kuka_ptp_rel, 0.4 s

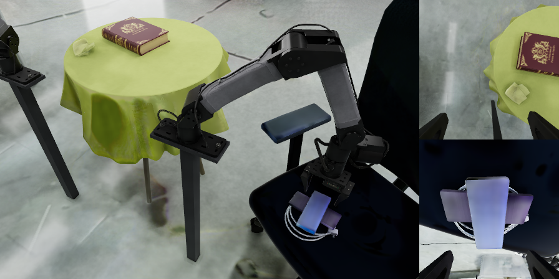R joints -71 141 81 -31 10 -63, 103 -729 -136, -16 -2 -99, -15 -99 5, 87. L joints 12 75 99 -84 7 11, 275 387 318, 50 -1 -87, -2 -100 0, 92. Camera -530 -669 608, 64 31 -70, 45 -89 2

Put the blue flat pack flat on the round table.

R: PTP_REL {A1 -0.21, A2 0.62, A3 0.11, A4 0.61, A5 0.04, A6 -0.25}
R: GRIP(85.7)
